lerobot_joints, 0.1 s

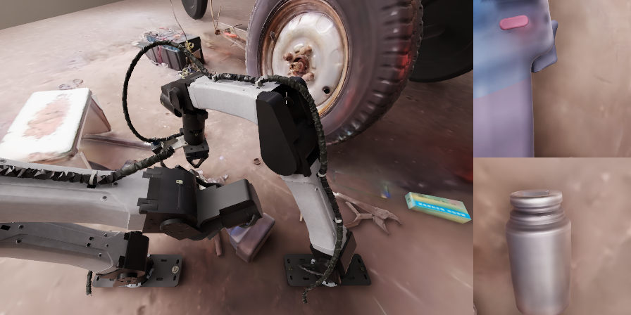R joints 49 127 114 -70 -5 -62, 295 126 101, 2 15 -99, 93 35 7, 56. L joints -80 64 39 -44 -29 -113, 119 14 111, 53 -23 -81, 47 -72 51, 68. Camera -104 1 551, 67 -2 -75, -1 -100 2
{"right_j1.pos": 48.6, "right_j2.pos": 126.8, "right_j3.pos": 113.9, "right_j4.pos": -69.9, "right_j5.pos": -4.7, "right_j6.pos": -61.9, "right_grip.pos": 60, "left_j1.pos": -80.1, "left_j2.pos": 63.6, "left_j3.pos": 39.4, "left_j4.pos": -44.1, "left_j5.pos": -28.9, "left_j6.pos": -113.1, "left_grip.pos": 73}

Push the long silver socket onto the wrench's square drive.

{"right_j1.pos": 48.9, "right_j2.pos": 127.4, "right_j3.pos": 114.2, "right_j4.pos": -72.0, "right_j5.pos": -6.1, "right_j6.pos": -62.4, "right_grip.pos": 60, "left_j1.pos": -80.1, "left_j2.pos": 63.6, "left_j3.pos": 39.4, "left_j4.pos": -44.1, "left_j5.pos": -28.9, "left_j6.pos": -113.1, "left_grip.pos": 73}
